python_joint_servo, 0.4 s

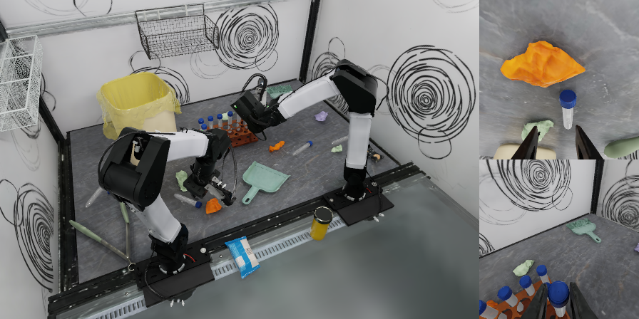R joints 45 100 60 -3 68 49, 385 -136 175, 85 -46 -25, -50 -86 -13, 20. L joints -49 79 44 -52 -15 97, 174 168 59, 24 12 -96, -56 83 -3, 34. Camera -439 297 792, 66 -29 -69, -40 -92 0
right.servo_j([0.793, 1.747, 1.039, -0.049, 1.188, 0.854])
right.gripper.move(0.020)
left.servo_j([-0.855, 1.372, 0.772, -0.914, -0.261, 1.689])
left.gripper.move(0.034)

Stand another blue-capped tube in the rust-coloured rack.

right.servo_j([0.793, 1.745, 1.039, -0.049, 1.188, 0.854])
right.gripper.move(0.006)
left.servo_j([-0.855, 1.367, 0.763, -0.937, -0.257, 1.689])
left.gripper.move(0.036)
